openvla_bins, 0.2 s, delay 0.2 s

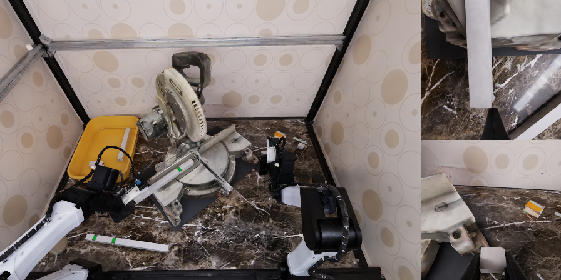R 222 61 950, -11 -44 89, 99 -9 8, 25. L -277 231 823, 25 33 91, 63 66 -41, 0. Camera 882, -1 -64 -77

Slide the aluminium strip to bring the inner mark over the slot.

146 124 141 126 138 140 51 134 122 132 129 128 128 0
